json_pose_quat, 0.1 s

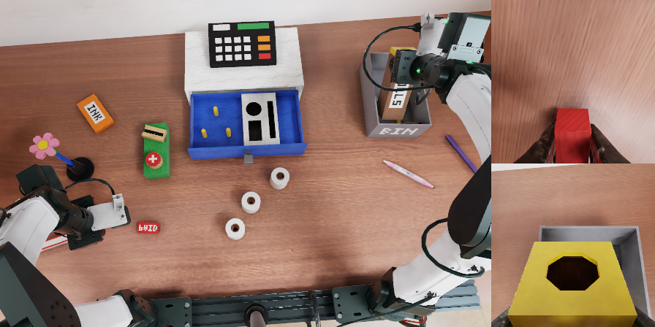R 503 -362 160, 67 -6 -74, -8 -100 1, 52. L 201 368 21, 3 2 -100, -96 -27 -4, 18. Camera 72 30 786, 32 -2 -95, -7 -100 0
{"right": {"position": [0.503, -0.362, 0.160], "rotation": [0.018, 0.931, -0.038, 0.362], "gripper": 0.052}, "left": {"position": [0.201, 0.368, 0.021], "rotation": [0.017, -0.797, 0.603, -0.008], "gripper": 0.018}}

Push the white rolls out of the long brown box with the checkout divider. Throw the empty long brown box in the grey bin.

{"right": {"gripper": 0.010}, "left": {"position": [0.191, 0.365, 0.015], "rotation": [0.000, -0.795, 0.607, 0.002], "gripper": 0.000}}
